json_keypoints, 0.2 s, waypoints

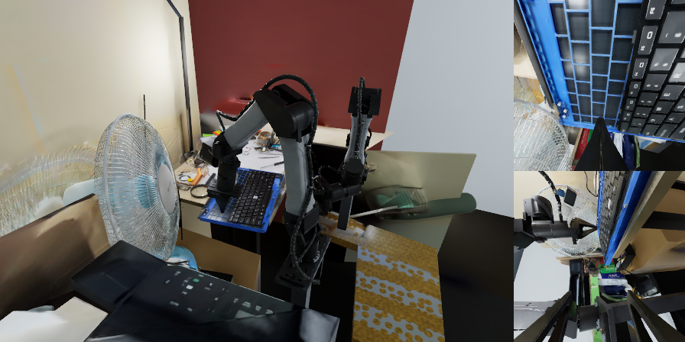R 77 114 38, 73 66 -17, -8 -17 -98, 74. L 305 241 16, 15 4 -99, -95 -27 -15, 0. Camera -159 897 606, 40 -77 -49, -89 -46 0
{"right": {"points": [-11.0, 34.8, 58.9, 80.4, 122.0, 84.1, 73.0, 105.9, -8.0]}, "left": {"points": [287.6, 235.9, 134.8, 295.9, 238.2, 14.7, 314.9, 243.5, 17.8]}}

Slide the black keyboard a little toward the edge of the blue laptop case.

{"right": {"points": [-11.0, 34.7, 58.9, 80.5, 121.9, 83.9, 73.1, 105.8, -8.0]}, "left": {"points": [286.3, 236.1, 123.0, 295.3, 238.1, 3.0, 314.4, 243.0, 6.2]}}
